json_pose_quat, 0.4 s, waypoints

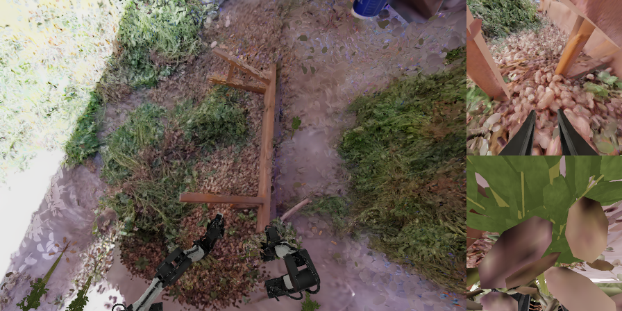R 174 -265 81, 2 42 -91, -100 3 0, 29. L 400 -85 64, 78 -44 -45, -50 -87 -1, 32. Camera 70 -101 1520, 44 -8 -89, -18 -98 0
{"right": {"position": [0.174, -0.265, 0.081], "rotation": [0.157, -0.679, 0.701, 0.150], "gripper": 0.029}, "left": {"position": [0.400, -0.085, 0.064], "rotation": [0.132, 0.822, -0.221, 0.508], "gripper": 0.032}}

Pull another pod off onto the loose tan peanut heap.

{"right": {"position": [0.175, -0.265, 0.081], "rotation": [0.154, -0.680, 0.701, 0.151], "gripper": 0.000}, "left": {"position": [0.349, -0.086, 0.124], "rotation": [0.121, 0.895, -0.141, 0.406]}}
